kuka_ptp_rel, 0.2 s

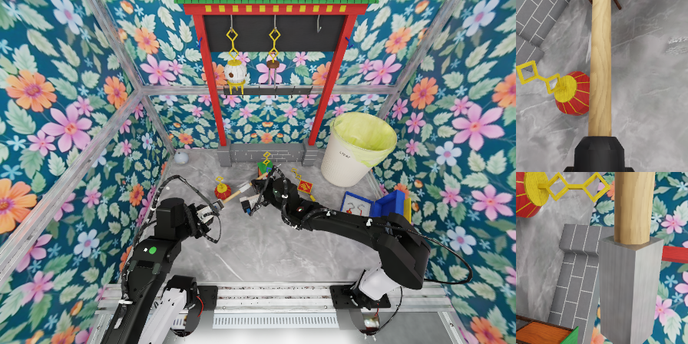R joints 49 97 62 20 7 -89, 361 73 212, 72 63 -29, 21 20 96, 11. L joints -6 40 42 -40 17 49, 241 231 208, 71 -35 -60, -68 -56 -48, 24. Camera -46 62 799, 62 0 -78, 0 -100 0

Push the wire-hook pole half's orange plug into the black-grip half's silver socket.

R: PTP_REL {A1 -0.05, A2 0.03, A3 0.01, A4 0.02, A5 -0.10, A6 -0.02}
R: GRIP(0.0)
L: GRIP(0.0)
